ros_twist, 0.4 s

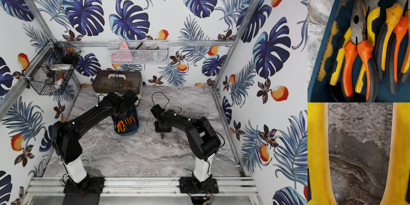R 319 -122 28, 21 0 -98, 1 -100 0, 38. L 331 133 164, 32 24 -92, 54 -84 -4, 47. Camera -119 -64 882, 62 0 -79, 0 -100 0

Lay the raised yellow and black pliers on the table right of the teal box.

right_twist: {linear: {x: -0.001, y: -0.001, z: -0.001}, angular: {x: 0.00, y: 0.01, z: 0.00}}
right_gripper: {position: 0.000}
left_twist: {linear: {x: 0.000, y: -0.001, z: 0.000}, angular: {x: -0.01, y: 0.01, z: 0.00}}
left_gripper: {position: 0.047}
